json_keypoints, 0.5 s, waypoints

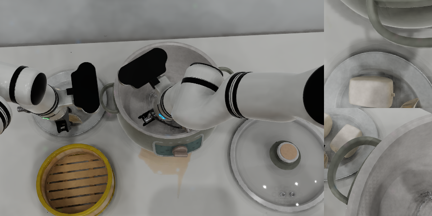R 458 17 62, 36 19 -91, 48 -88 0, 4. L 489 225 28, 26 0 -97, -96 -3 -26, 26. Camera 112 37 796, 44 -5 -90, -12 -99 0
{"right": {"points": [414.9, -6.1, 172.2, 451.8, 27.5, 62.5, 463.2, 6.8, 62.5]}, "left": {"points": [457.1, 224.7, 143.3, 466.3, 224.2, 21.5, 510.9, 225.8, 33.6]}}

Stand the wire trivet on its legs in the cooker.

{"right": {"points": [415.1, -6.0, 172.2, 452.9, 26.0, 62.4, 462.5, 8.4, 62.4]}, "left": {"points": [457.1, 222.5, 140.8, 467.2, 221.2, 19.1, 510.6, 222.9, 31.0]}}
